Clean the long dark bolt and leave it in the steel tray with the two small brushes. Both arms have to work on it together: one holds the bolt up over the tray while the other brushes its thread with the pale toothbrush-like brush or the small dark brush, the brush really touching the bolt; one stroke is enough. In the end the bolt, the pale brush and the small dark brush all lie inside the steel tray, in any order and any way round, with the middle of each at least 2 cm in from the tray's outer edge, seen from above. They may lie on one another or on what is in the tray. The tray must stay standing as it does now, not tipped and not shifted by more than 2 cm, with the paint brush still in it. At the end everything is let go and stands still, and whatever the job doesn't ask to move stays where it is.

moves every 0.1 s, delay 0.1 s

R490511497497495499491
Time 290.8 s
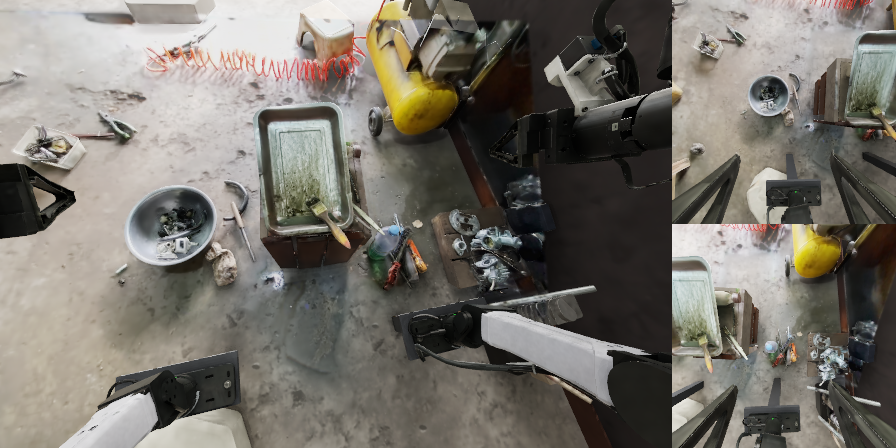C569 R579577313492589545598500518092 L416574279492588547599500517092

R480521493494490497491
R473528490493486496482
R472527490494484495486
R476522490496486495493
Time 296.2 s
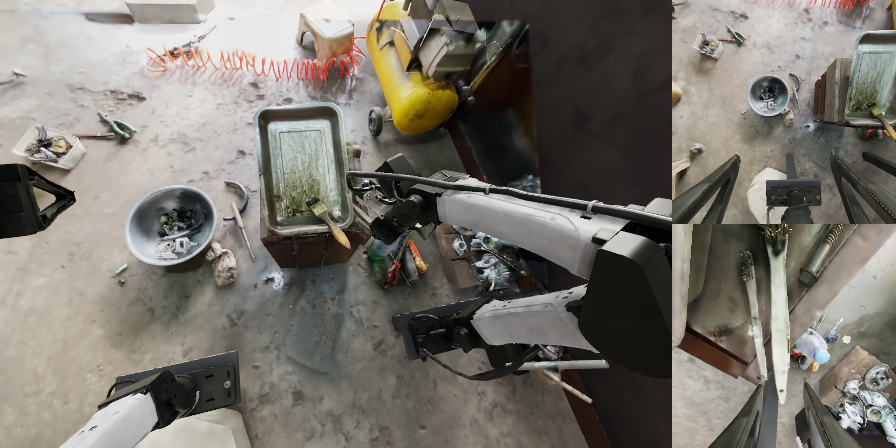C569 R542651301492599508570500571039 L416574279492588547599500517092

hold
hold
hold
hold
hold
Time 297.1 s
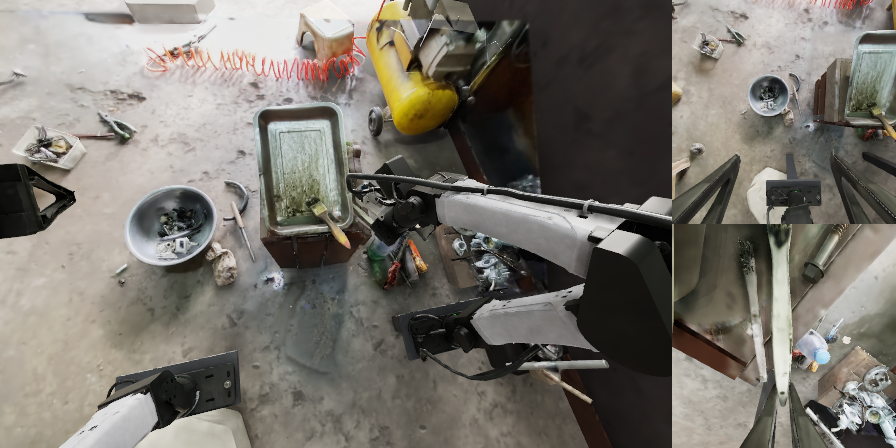C569 R542651301492599508569500572010 L416574279492588547599500517092

R499499500500500501492
R499499500500500501492
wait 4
R508497492
R517494483
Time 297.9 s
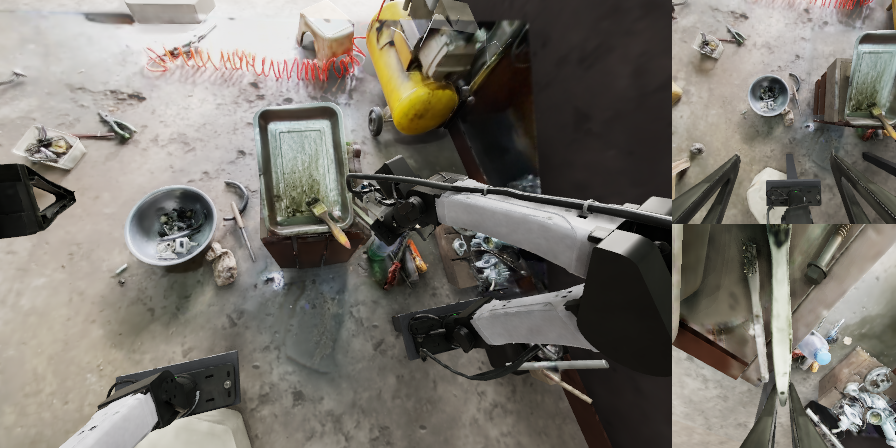C569 R542651300491599507569501572010 L416574279492588547599500517092

R525491478
R530488481
R535486487
R538485491
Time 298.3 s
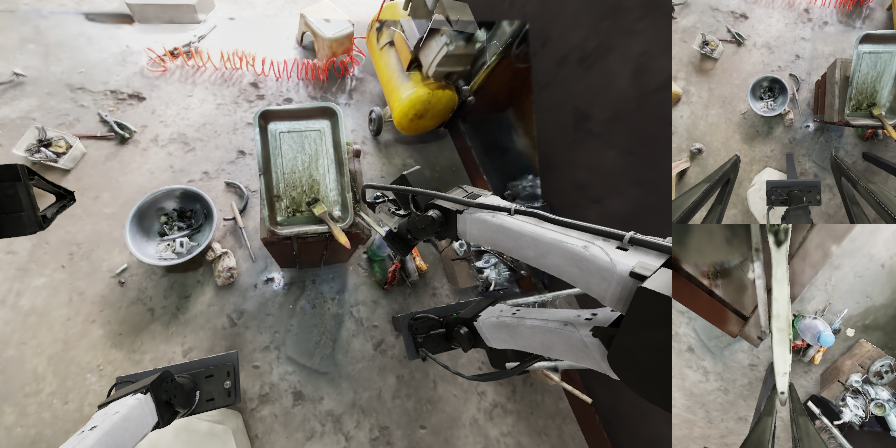C569 R550649293491599506569502572010 L416574279492588547599500517092

R531488495
R524474498
R519459499
R506441511504499500492
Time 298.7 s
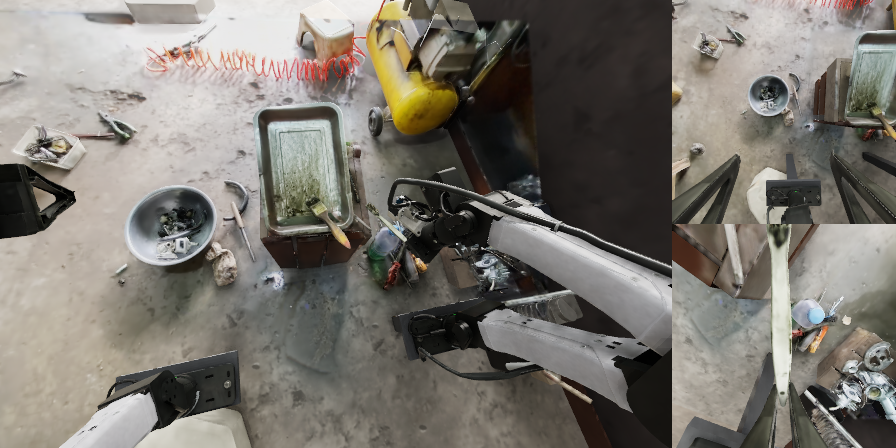C569 R560645288492600503570504571010 L416574279492588547599500517092

R492430526508500502492
R477446529509506503492
R468466527509511503492
R465482521505516502492
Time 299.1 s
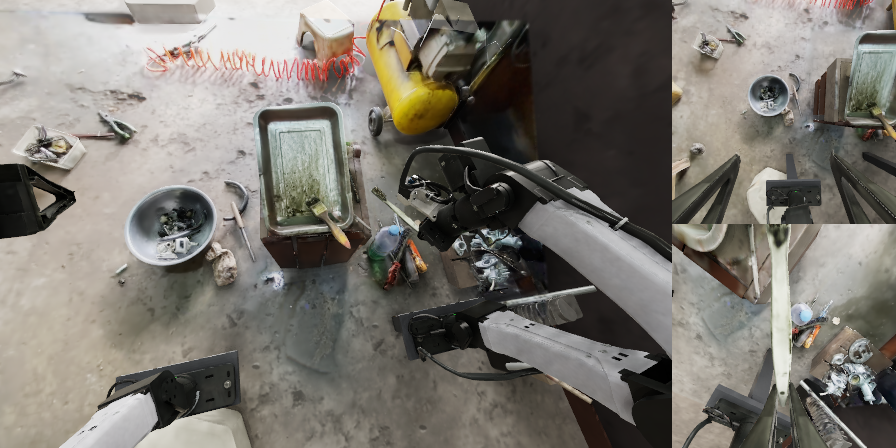C569 R557628293490599507569502572010 L416574279492588547599500517092

R465489522504519501492
R463490525506521501492
R462491527507522501492
R475491522506518500492
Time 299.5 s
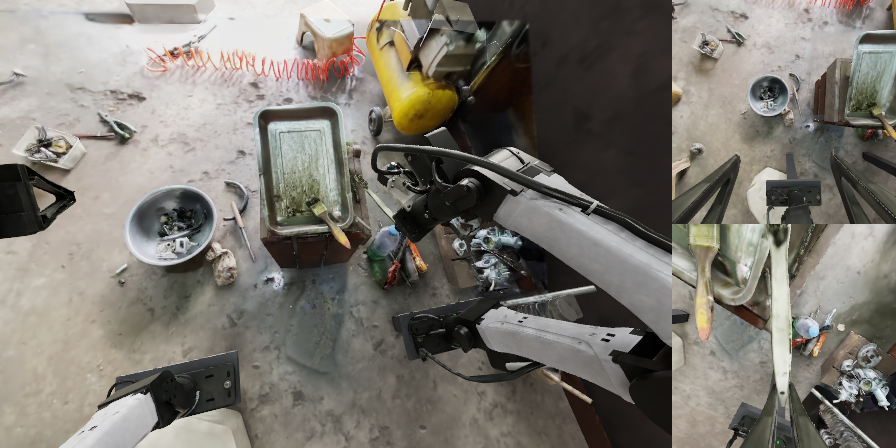C569 R544627296488599510577503564010 L416574279492588547599500517092

R476491522505518500492
R471490524506518501492
R462490528507519501492
R473491522506516501492
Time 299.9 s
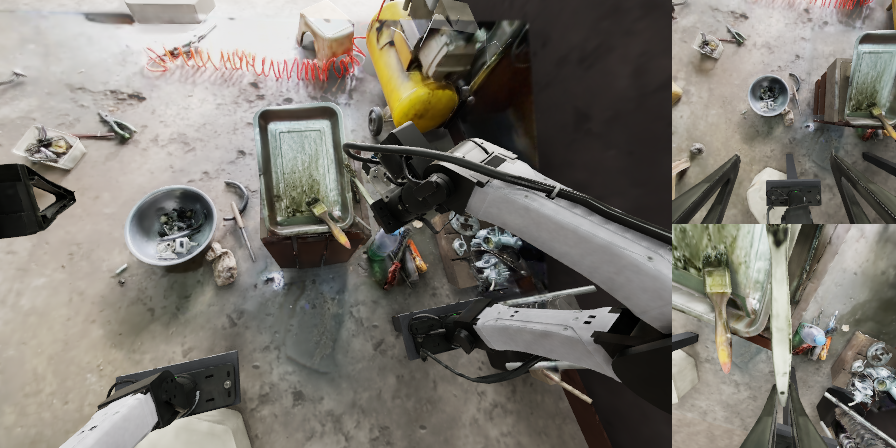C569 R534627300489599513584503554010 L416574279492588547599500517092

R473491523507517501492
R469490525508518501492
R460491528508519501492
R473492523507515501492
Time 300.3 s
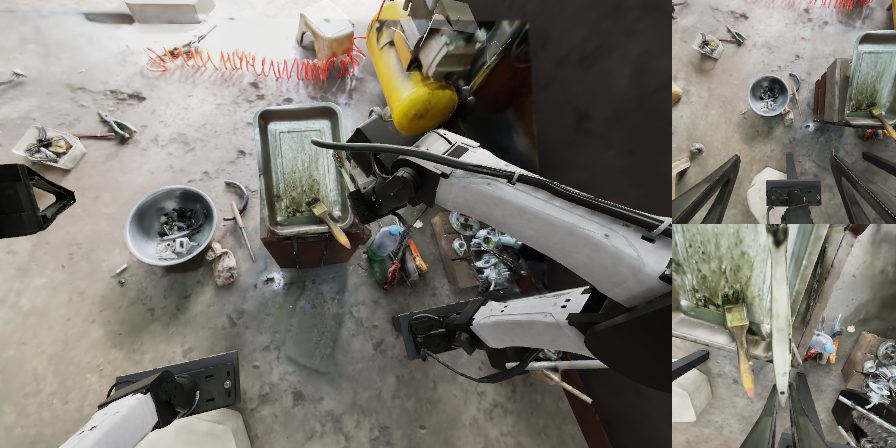C569 R524626304489598517590502543010 L416574279492588547599500517092

R473492524507516501492
R469490526508517501492
R460491527508518501492
R474493520506515500492
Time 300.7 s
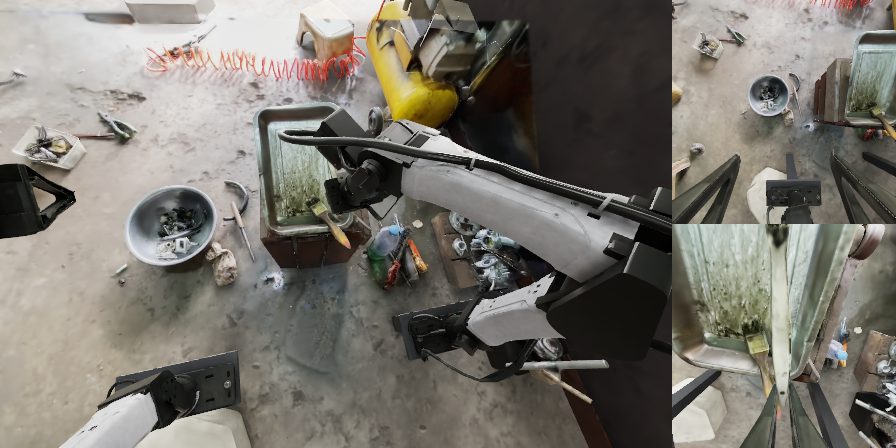C569 R514626308490597521594503534010 L416574279492588547599500517092

R475493521506516500492
R471491524507517501492
R461492527508518502492
R474494520507515500492
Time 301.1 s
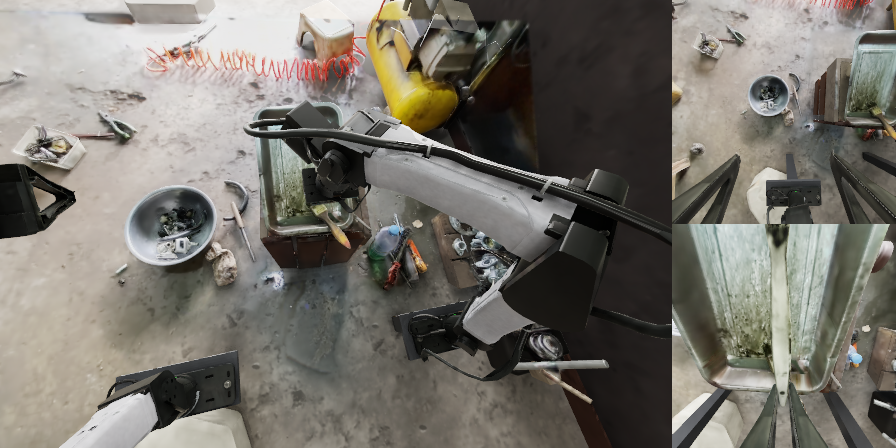C569 R502626313491597525598504521010 L416574279492588547599500517092

R475497520507516500492
R471498523508518501492
R469499524508518501492
R477509518507514500492
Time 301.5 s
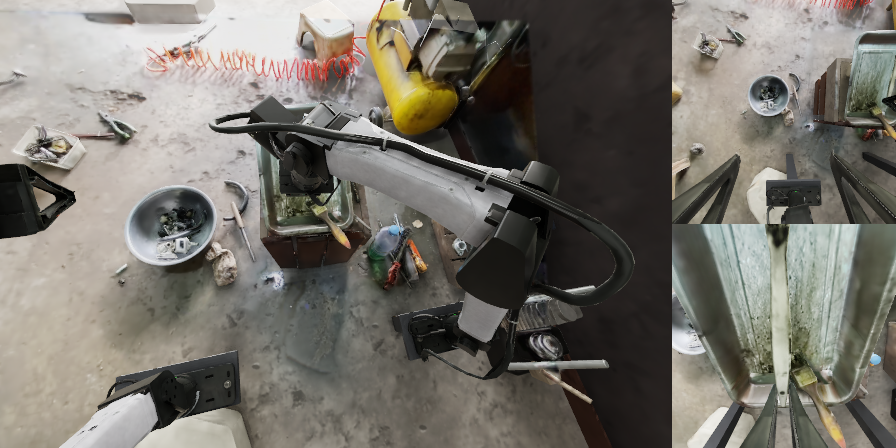C569 R491627317493596528600505509010 L416574279492588547599500517092

R483515517506511500492
R490510515506508500492
R493511513506506500492
R495511512506505500492
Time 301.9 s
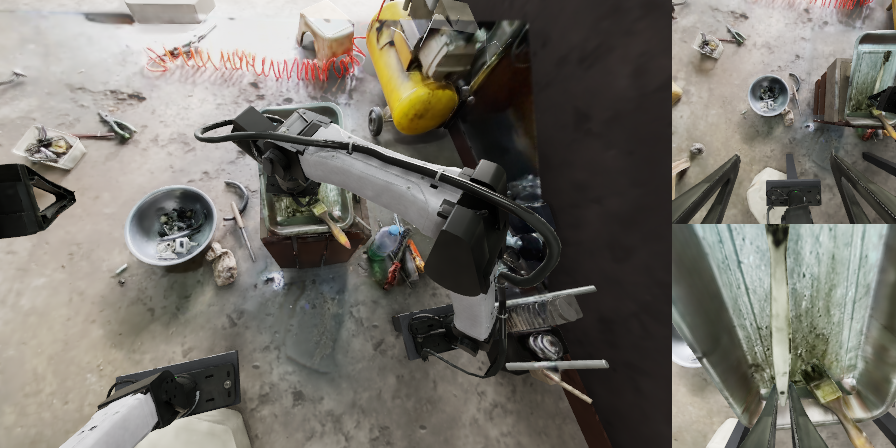C569 R486633319495595529600505501010 L416574279492588547599500517092

R497515509505504498492
R503517505503503496492
R504519504503503495492
R504517504503503496492
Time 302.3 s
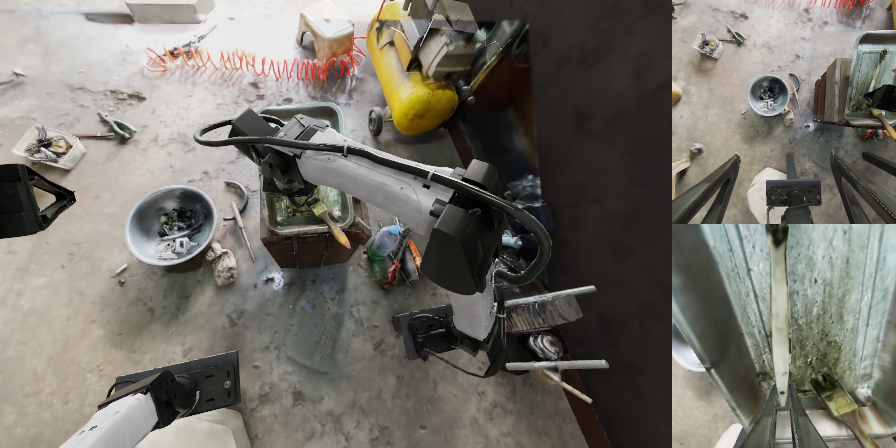C569 R484635320492595532600508500010 L416574279492588547599500517092

R504516505503503496492
R505517504502503495492
R504517504502503496492
R504517504503503496492
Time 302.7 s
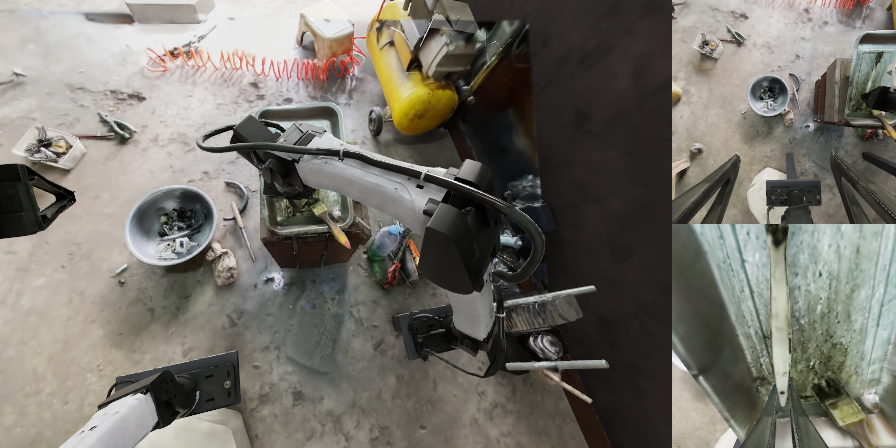C569 R484638321493594532600508500010 L416574279492588547599500517092

R505515504503503496492
R505512504503503496492
R505509504503503496492
R505508504503503496492
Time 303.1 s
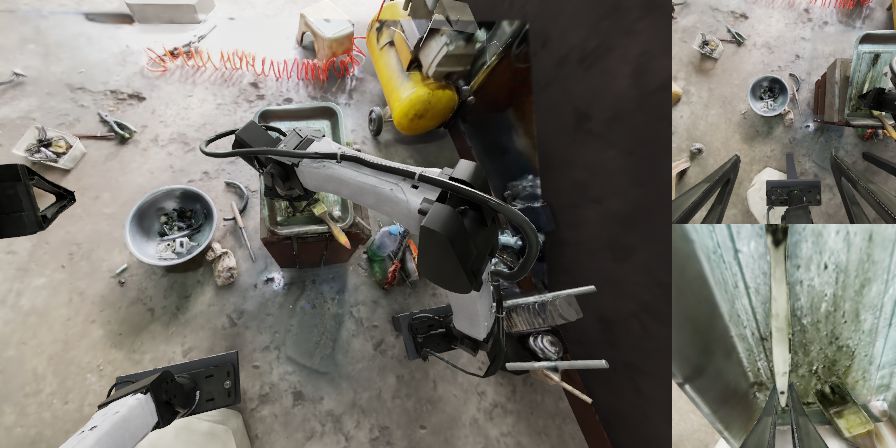C569 R484641321492594532600508500010 L416574279492588547599500517092

R504507504503503496492
R504507504503503496492
R504505504502503496492
R502502503502502498492
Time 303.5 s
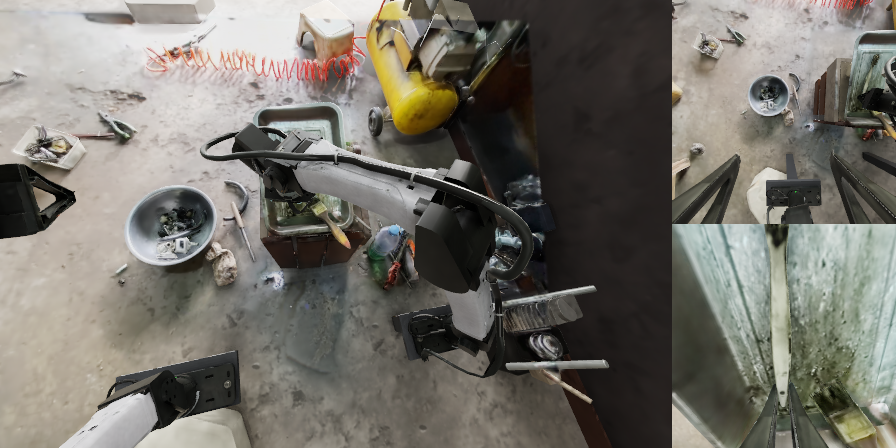C569 R484642321495594533600506499010 L416574279492588547599500517092

R501499503
R499496502
R498496501
R498496501
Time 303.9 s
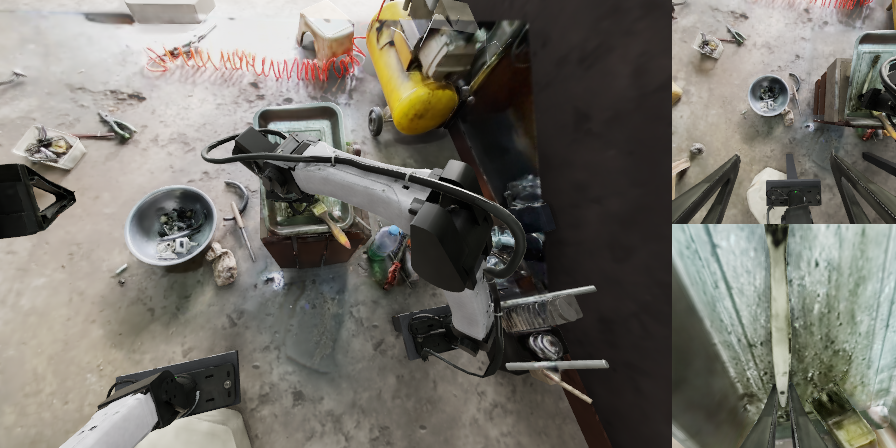C569 R485643321497594534600504498010 L416574279492588547599500517092

R498497501
R498496501
R498497501
R498497501
R498497501
R498497501500500501518
R498497500500500501518
R499498500500500500513
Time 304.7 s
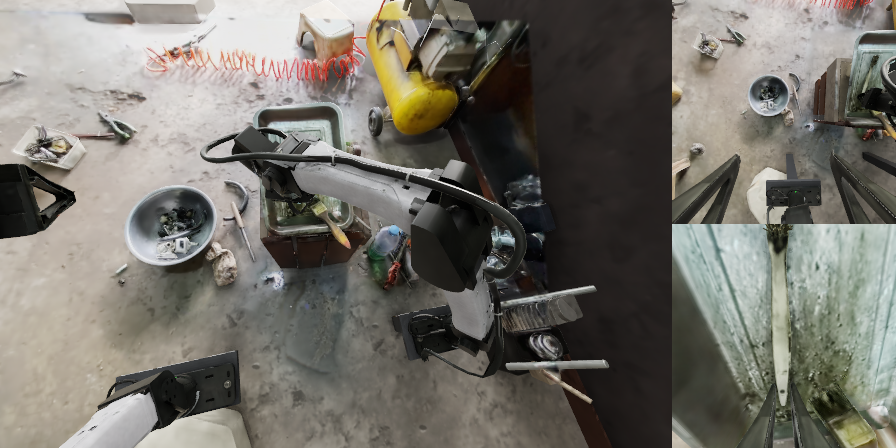C569 R485643322497594535600504498013 L416574279492588547599500517092

hold
hold
hold
R502486497 L510506506500501500493
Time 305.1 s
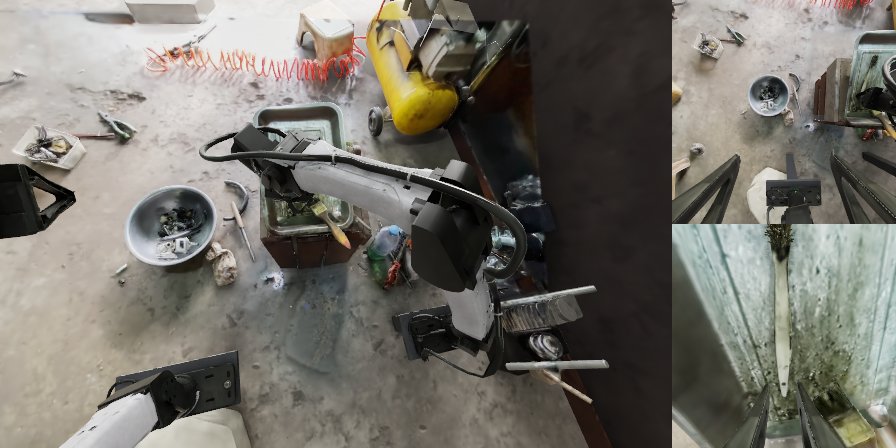C569 R485642322497594535600504498026 L416574279492588547599500517092

R503471496 L521512512500502501493
R501466498 L522512513
R502457500502500504500 L524512513501499501489
R507450499502500504500 L525512515502498501489
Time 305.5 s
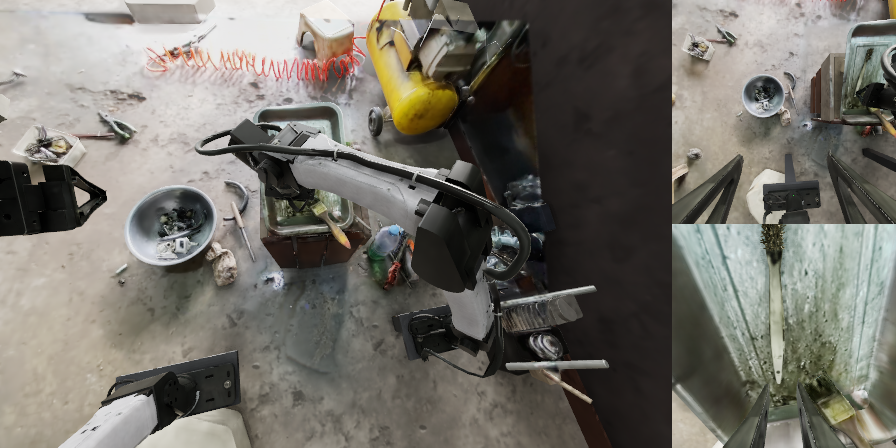C569 R486638320500595533600500498026 L422578283495589546599500511083

R509441499503500505500 L529514516501499501495
R505448502504500506500 L519509511501497501500
R515459505501497508500 L519511513501497501490
R529471506497494508500 L523515517500497501490
